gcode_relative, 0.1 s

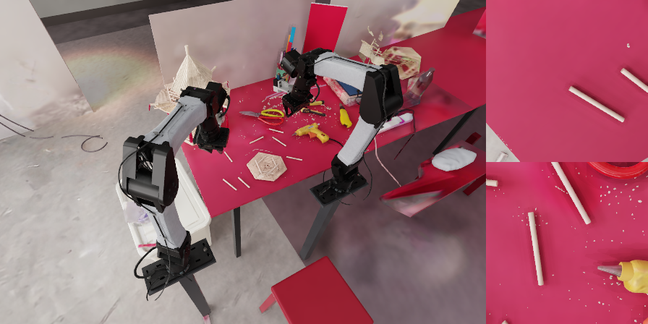R 292 -267 157, 18 4 -98, 22 -98 0, 34. L 234 71 175, 12 -14 -98, -61 -79 4, 32. Camera -323 254 836, 56 -28 -78, -46 -89 0

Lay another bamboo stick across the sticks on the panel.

T1 G91 G1 X1.0 Y6.5 Z-12.4 A-0.3 B1.3 C1.1 S33.1
T2 G91 G1 X4.5 Y14.7 Z-0.5 A0.4 B0.5 C1.8 S33.3
